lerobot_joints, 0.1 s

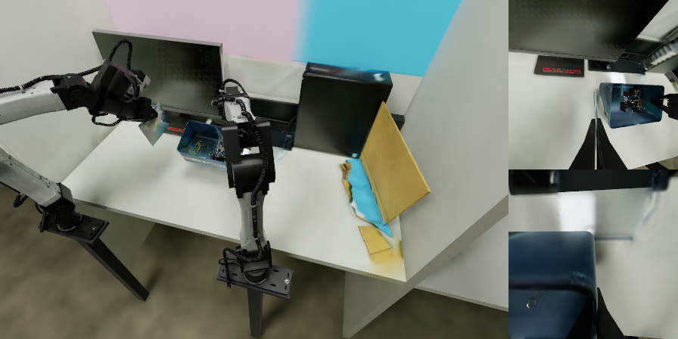R joints 25 100 82 -57 3 25, 351 -158 129, 27 6 -96, 0 -100 -6, 2. L joints -40 77 74 -44 -17 -35, 314 112 258, 70 -20 -68, -6 -97 22, 2. Camera -280 -387 767, 65 18 -74, 26 -96 0
{"right_j1.pos": 24.8, "right_j2.pos": 99.8, "right_j3.pos": 82.4, "right_j4.pos": -56.8, "right_j5.pos": 3.1, "right_j6.pos": 24.6, "right_grip.pos": 3, "left_j1.pos": -39.9, "left_j2.pos": 76.5, "left_j3.pos": 74.4, "left_j4.pos": -43.9, "left_j5.pos": -17.5, "left_j6.pos": -34.9, "left_grip.pos": 3}

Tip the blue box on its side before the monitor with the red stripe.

{"right_j1.pos": 30.3, "right_j2.pos": 96.8, "right_j3.pos": 80.3, "right_j4.pos": -46.1, "right_j5.pos": 8.5, "right_j6.pos": 31.6, "right_grip.pos": 0, "left_j1.pos": -36.5, "left_j2.pos": 72.8, "left_j3.pos": 70.7, "left_j4.pos": -48.6, "left_j5.pos": -14.4, "left_j6.pos": -30.1, "left_grip.pos": 0}
